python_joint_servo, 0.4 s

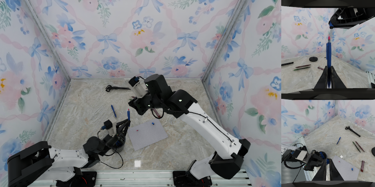R joints 47 84 100 -54 -13 4, 246 14 358, 35 71 -61, 80 -57 -20, 9. L joints -58 73 11 75 -14 -8, 214 35 243, 70 -68 23, -72 -67 19, 9. Camera -126 -18 888, 63 -1 -78, -1 -100 1
right.servo_j([0.816, 1.472, 1.744, -0.941, -0.231, 0.077])
right.gripper.move(0.009)
left.servo_j([-1.019, 1.270, 0.198, 1.311, -0.237, -0.131])
left.gripper.move(0.009)

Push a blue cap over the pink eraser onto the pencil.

right.servo_j([0.843, 1.469, 1.703, -0.902, -0.207, 0.108])
right.gripper.move(0.000)
left.gripper.move(0.000)
